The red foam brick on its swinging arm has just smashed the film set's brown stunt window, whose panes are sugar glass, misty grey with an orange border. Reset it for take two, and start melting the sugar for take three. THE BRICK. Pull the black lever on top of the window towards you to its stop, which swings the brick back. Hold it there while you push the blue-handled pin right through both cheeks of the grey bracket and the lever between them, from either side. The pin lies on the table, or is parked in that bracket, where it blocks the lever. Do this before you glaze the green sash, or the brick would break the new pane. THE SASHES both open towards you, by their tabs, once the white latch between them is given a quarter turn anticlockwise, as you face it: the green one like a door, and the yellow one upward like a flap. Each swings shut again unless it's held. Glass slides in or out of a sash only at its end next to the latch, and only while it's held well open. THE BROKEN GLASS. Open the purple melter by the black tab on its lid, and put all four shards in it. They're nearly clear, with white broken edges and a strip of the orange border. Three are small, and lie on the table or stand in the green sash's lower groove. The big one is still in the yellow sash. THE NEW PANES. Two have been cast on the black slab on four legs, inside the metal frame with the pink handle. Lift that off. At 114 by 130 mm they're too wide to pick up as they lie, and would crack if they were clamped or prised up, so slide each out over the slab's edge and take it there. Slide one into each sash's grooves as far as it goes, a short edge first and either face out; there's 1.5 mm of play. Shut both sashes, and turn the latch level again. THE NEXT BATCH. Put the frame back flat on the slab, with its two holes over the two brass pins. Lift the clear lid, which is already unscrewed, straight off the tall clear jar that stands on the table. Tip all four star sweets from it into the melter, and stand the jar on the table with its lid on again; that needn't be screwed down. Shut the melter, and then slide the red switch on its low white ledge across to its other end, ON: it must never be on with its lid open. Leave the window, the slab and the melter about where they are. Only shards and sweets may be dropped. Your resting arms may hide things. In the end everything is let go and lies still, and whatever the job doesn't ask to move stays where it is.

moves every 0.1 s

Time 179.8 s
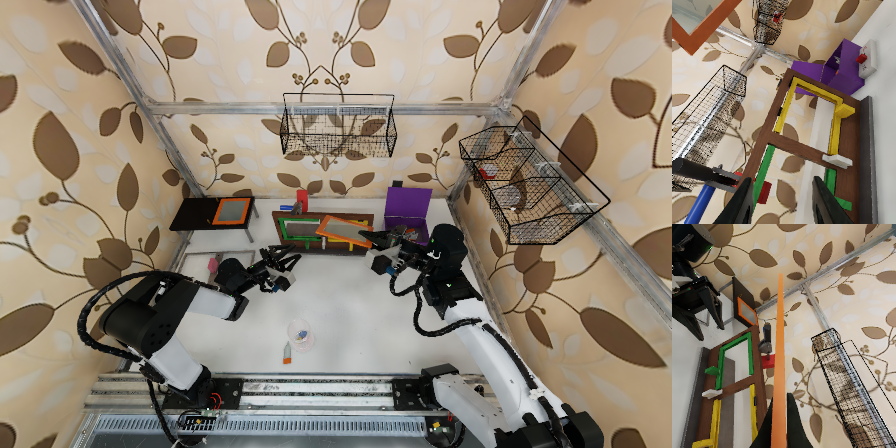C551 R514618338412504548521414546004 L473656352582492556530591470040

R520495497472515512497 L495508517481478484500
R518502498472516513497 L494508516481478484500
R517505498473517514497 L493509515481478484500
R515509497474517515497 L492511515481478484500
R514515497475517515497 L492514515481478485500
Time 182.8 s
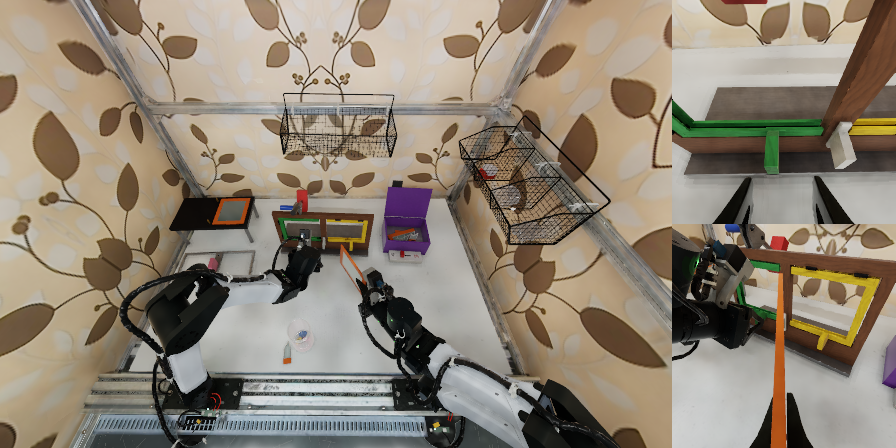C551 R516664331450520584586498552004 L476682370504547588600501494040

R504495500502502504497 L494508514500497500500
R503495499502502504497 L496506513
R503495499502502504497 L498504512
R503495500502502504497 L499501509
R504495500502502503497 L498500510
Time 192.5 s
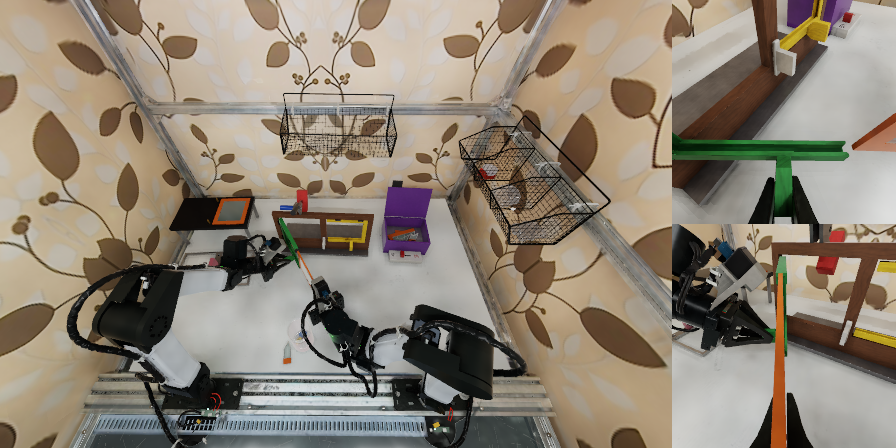C551 R482670329450516585586500551004 L460685360577547543549500413010

R502504499
R502503499
R502503499
R502503499
R502503499
R502503499
R502503499
R501502499
R501502499
R501502499
R501502499
R501502499
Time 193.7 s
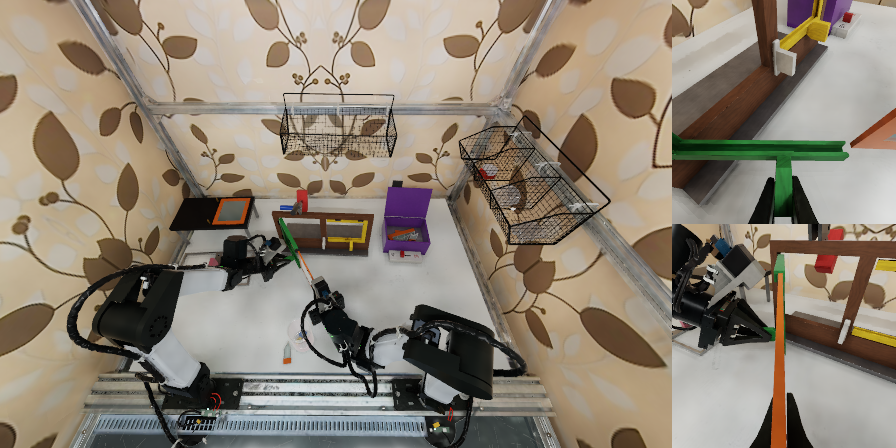C551 R483670329451516586587499550004 L460685360577547543549501413010

R501502499
hold
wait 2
R498501501
R495502502499500499497
R495502502
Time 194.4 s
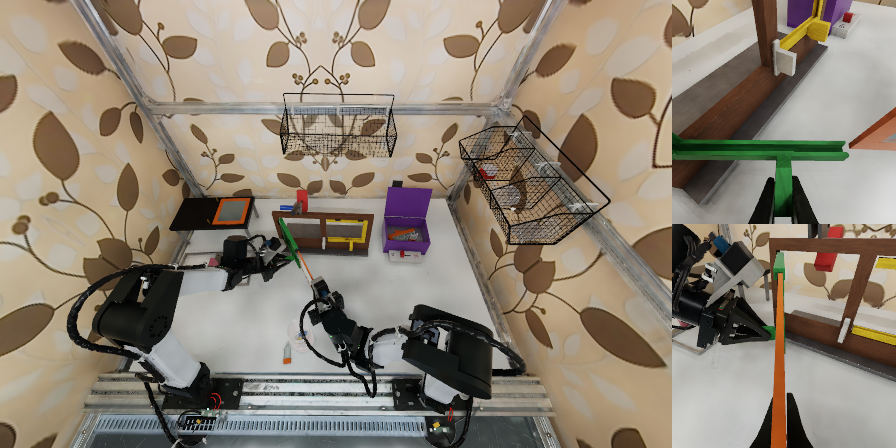C551 R482671329452517586587499549004 L460685360577547543549501413010

R496501502
hold
hold
hold
hold
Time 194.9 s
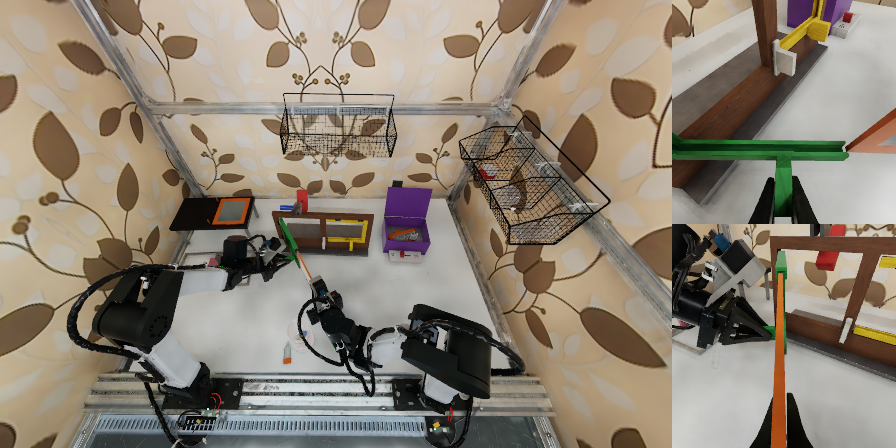C551 R482671330452518586587499549004 L460685360577547543549501413010

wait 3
R499500501
R499499503
R498499504
R497499505
R497501504
R497503502
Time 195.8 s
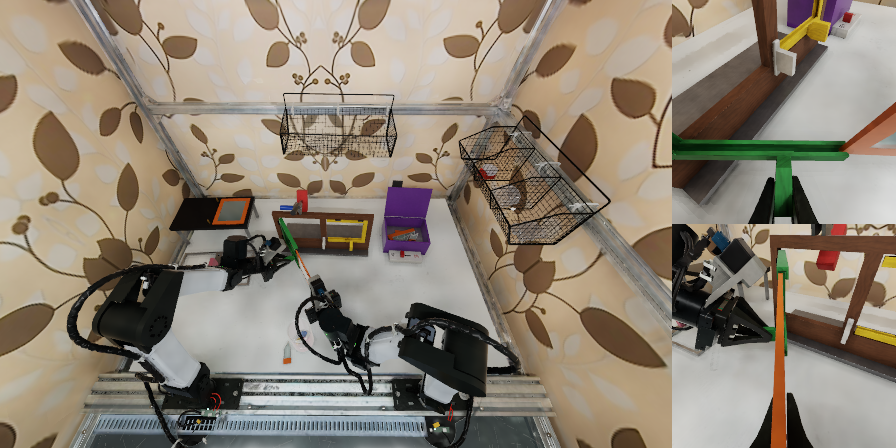C551 R481671330452518586587498549004 L460685360577547543549501413010

R498505501
R498505501
R499507501
R499508501
R499508500
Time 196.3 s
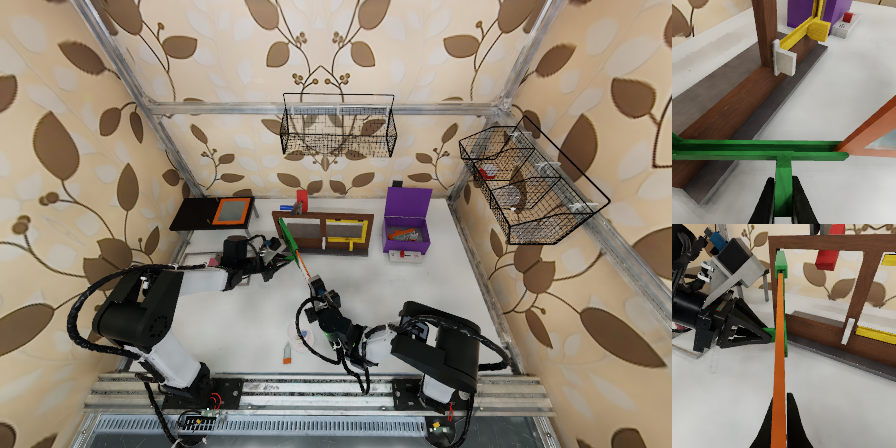C551 R480672331453516587588500548004 L460685360577547543549501413010

R500507499
R499506500497498498497
R499504501496498497497
R498503502495498497497
R498503502494497496497
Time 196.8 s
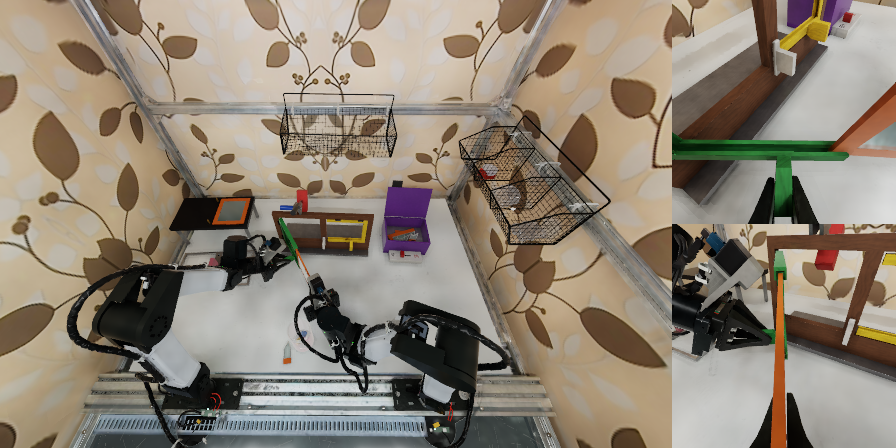C551 R480672332453517587588501547004 L460685360577547543549501413010

R499502501494497495497
R499502501494497495497
R499501502494497495497
R498501503495497496497
R498501504496497497497
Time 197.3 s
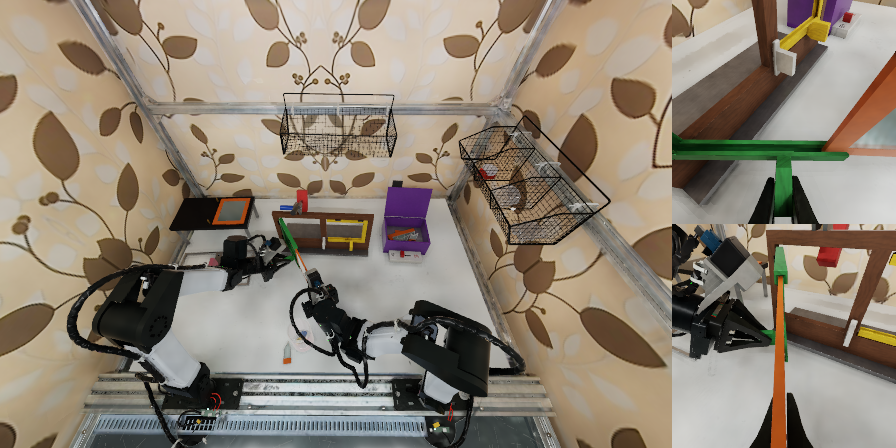C551 R479670334454522586588500548004 L460685360577547543549501413010

R498501504497497498497
R498501503497497498497
R497500503498497498497
R497500504498498498497
R497500504498498499497
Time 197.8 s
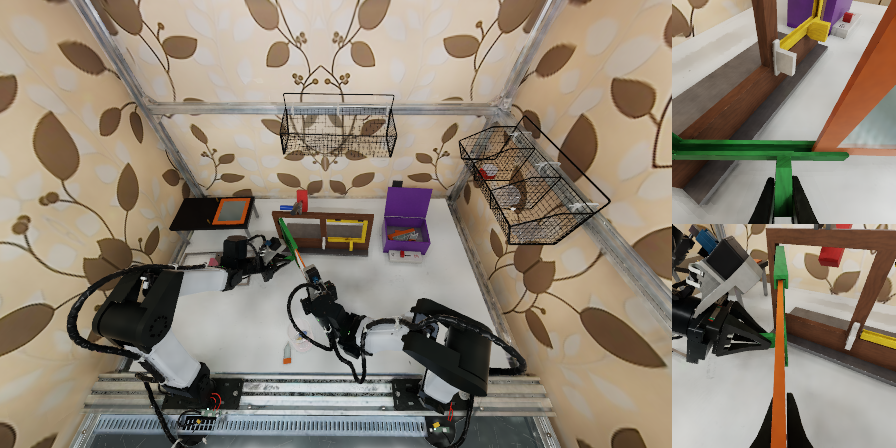C551 R478670336454524585588500548004 L460685360577547543549501413010

R496500505
R496500507
R495500508
R494500508
R494501507
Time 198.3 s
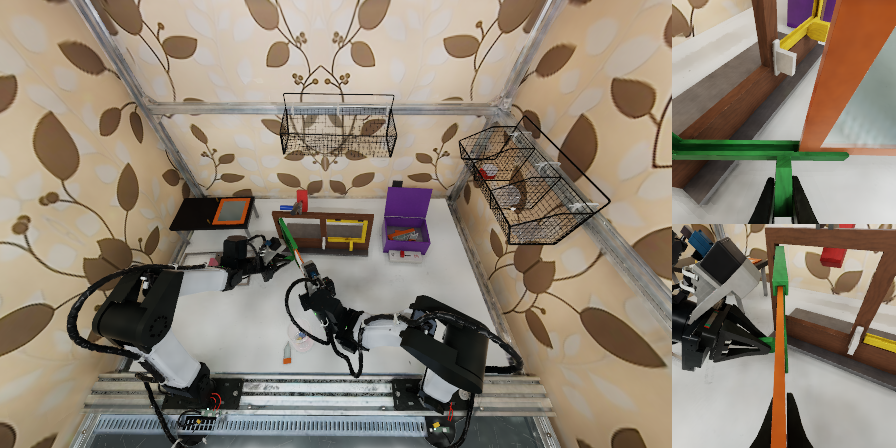C551 R476670339453525585588500548004 L460685360577547543549501413010

R494501508
R494500508
R494501508
R494501508
R494500508
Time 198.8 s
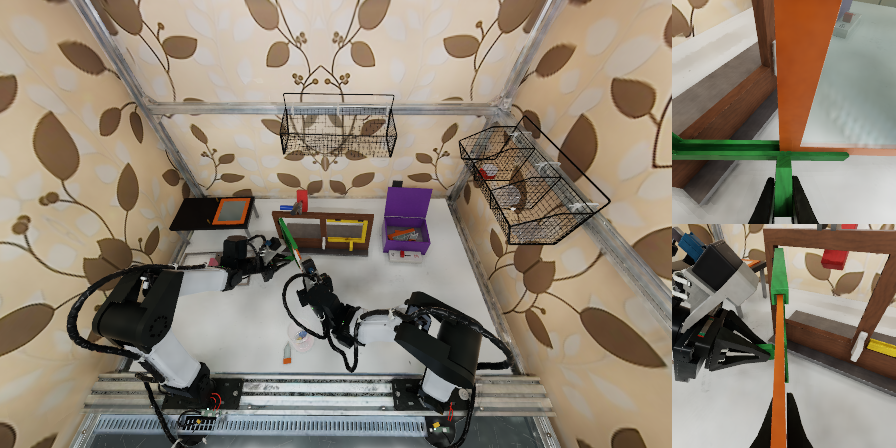C551 R475670342454525585588500548004 L460685360577547543549501413010

R494500509
R494501509
R494500509
R494501509
R494501509501497499497
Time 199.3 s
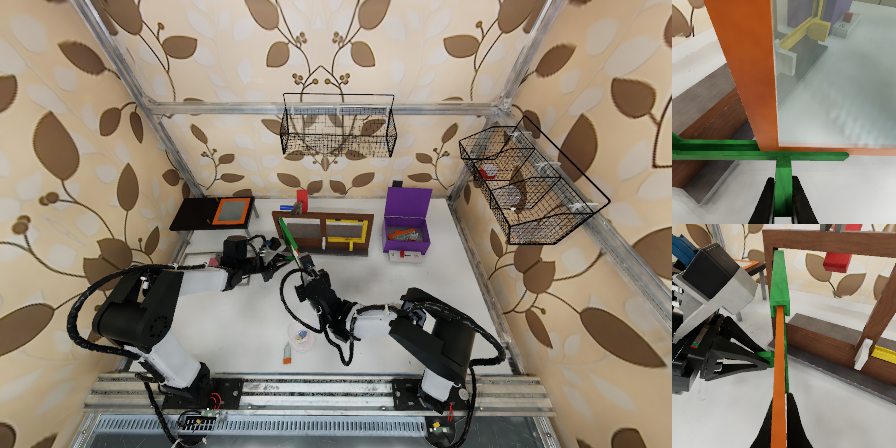C551 R473670345454525585588500548004 L460685360577547543549501413010

R494501509
R494501508
R494501508
R494501508
R494501509
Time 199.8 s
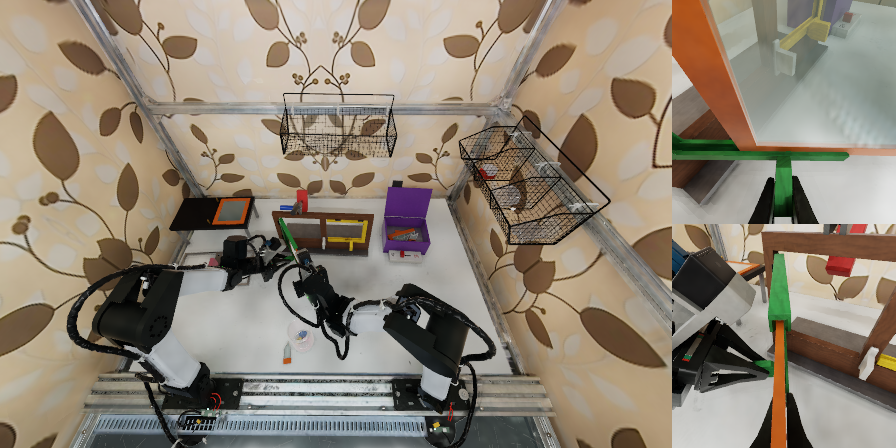C551 R471670348453525585588500548004 L460685360577547543549501413010

R494501509
R494501509
R494501508
R494501508
R494501508
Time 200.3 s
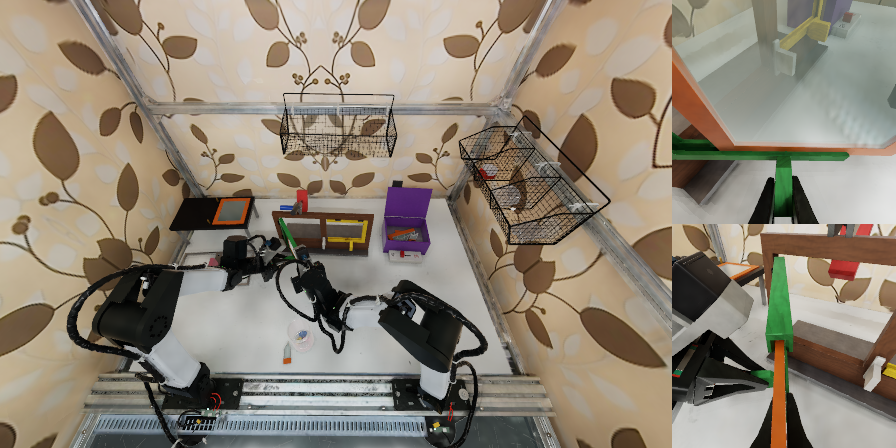C551 R469670351453525585588500548004 L460685360577547543549501413010

R494501508
R494501508
R494501508
R494501509
R494501509
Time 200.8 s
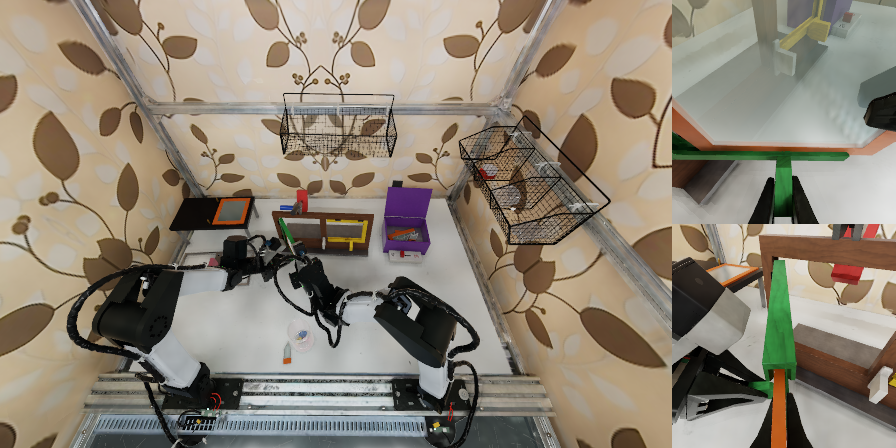C551 R467670355453525585588500548004 L460685360577547543549501413010

R494501509
R494501508
R494501508
R494501508
R494501509
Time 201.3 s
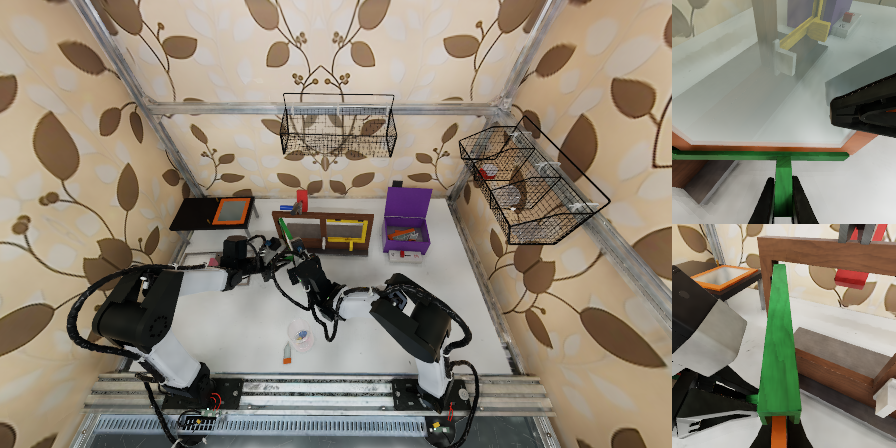C551 R466670358453525585588500548004 L460685360577547543549501413010

R494501508
R494501508
R494501508
R494501509501498500497
R500500500500500500497
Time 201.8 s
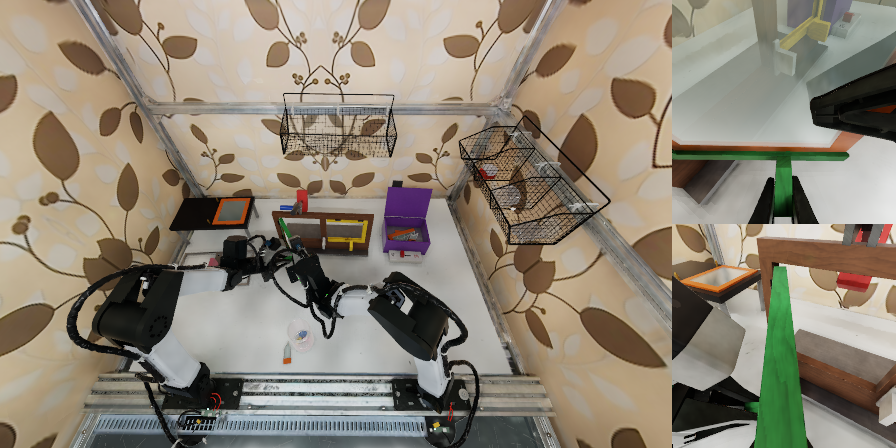C551 R465669359454525585588500548004 L460685360577547543549501413010

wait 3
R500500501500500500540
R500500501500500500540
R501500502500500500536
R502501502500500500510
R502502501500500500505
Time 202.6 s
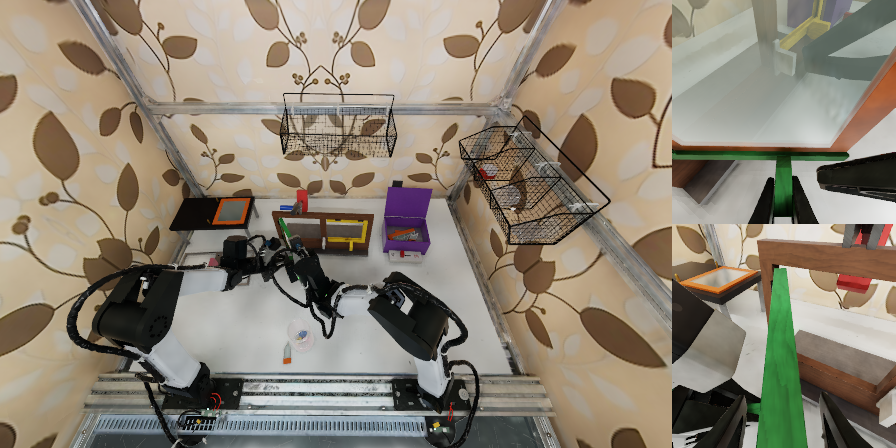C551 R465669359453525585588500548052 L460685360577547543549501413010

R501502501
hold
R501502501
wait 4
R506502489
R511502480
R515502475
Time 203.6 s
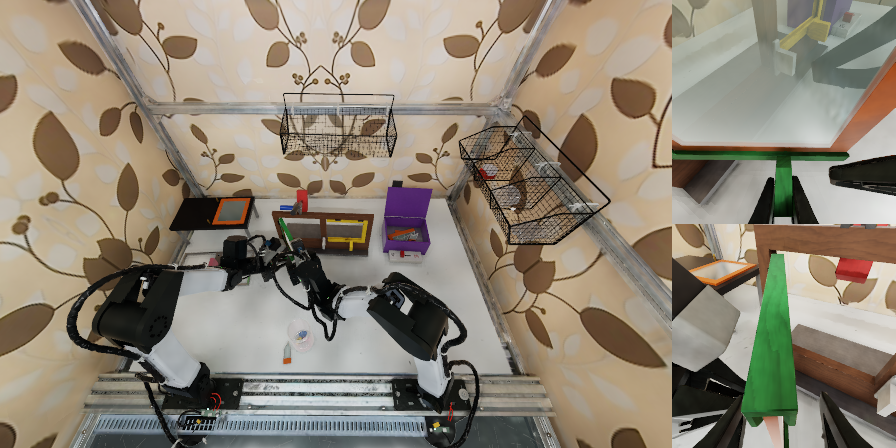C551 R467673357454527584588499548052 L460685360577547543549501413010

R512493480
R509482483502501503500
R509481486503501504500
R512486485502501503500
R511489486
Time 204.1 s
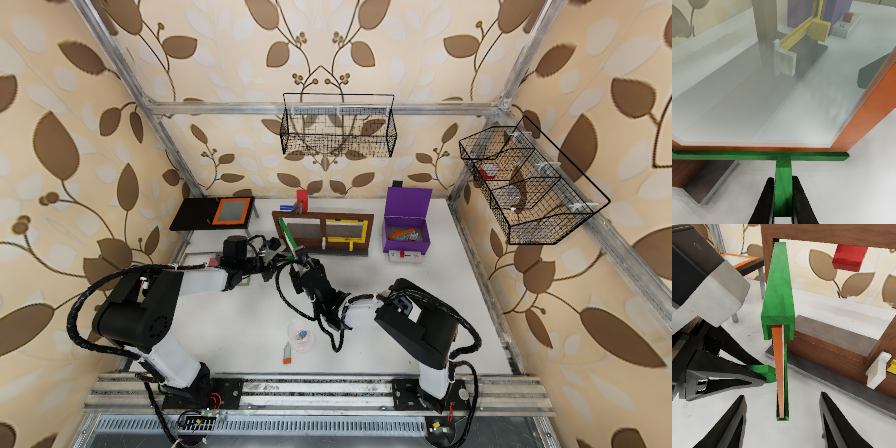C551 R470673351453527584587499549052 L460685360577547543549501413010

R509489488
R508488488
R508488488
R509489488
R508489491
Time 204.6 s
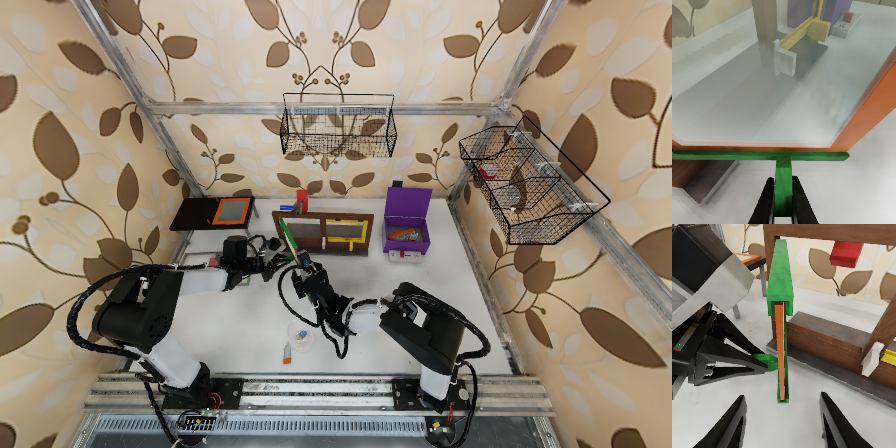C551 R471673348453527584587499549052 L460685360577547543549501413010

R506489494
R505489496
R505490496
R504490496
R504490496
R504490496
R504490496
R504490495
R504491496
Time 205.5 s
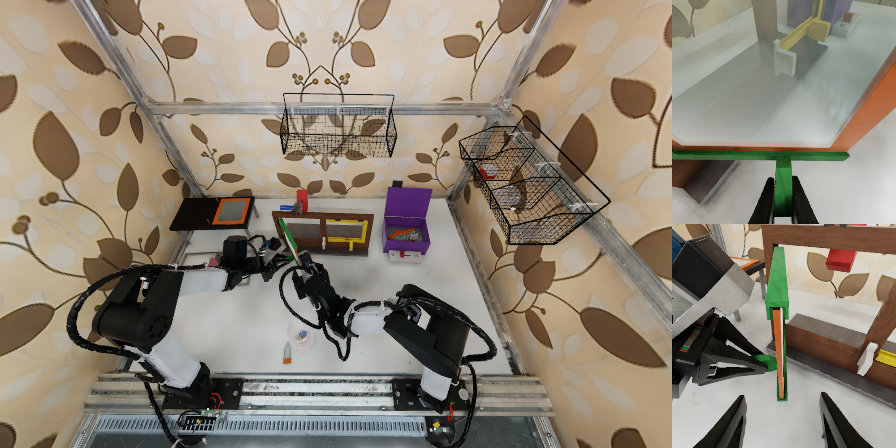C551 R472670347453525585587500549052 L460685360577547543549501413010

R503495498
R502499499
R502501499
R502500499
R502500499
R502500499
R502501499
R502500499
R502500499
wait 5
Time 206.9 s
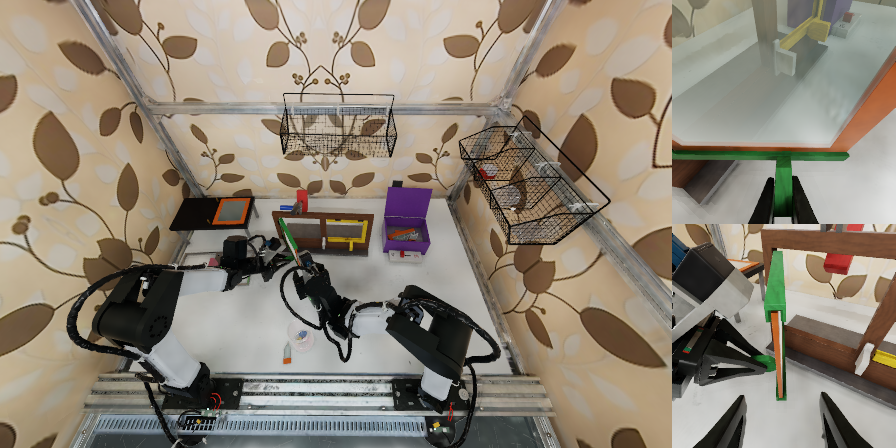C551 R473670346453525585588500548052 L460685360577547543549501413010

hold
hold
hold
hold
hold
R513504506499506499489 L505500502499494500500
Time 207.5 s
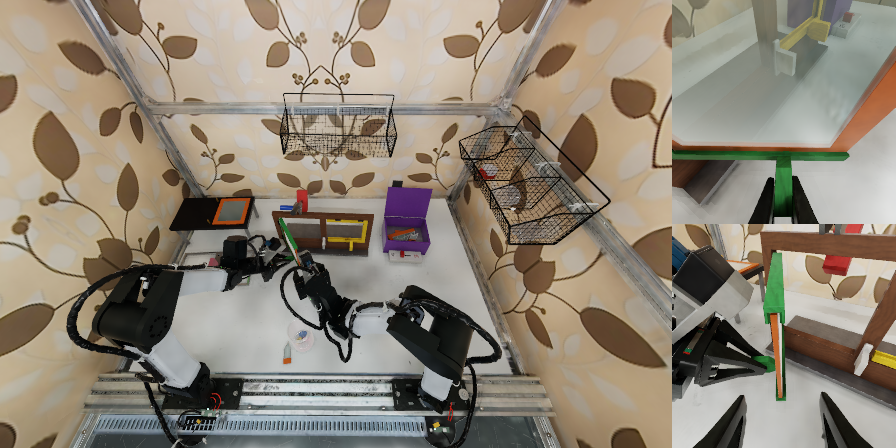C551 R473670346454525585588500548050 L460685360577547544549501413010

R527508512499511499489 L509500504499489501500
R538511518499515499493 L511500507499483501500
R544512521499517499500 L513500509499481501500
R547510524500519500500 L513500510499479501500
R546508523500519501500 L513500511499479500500
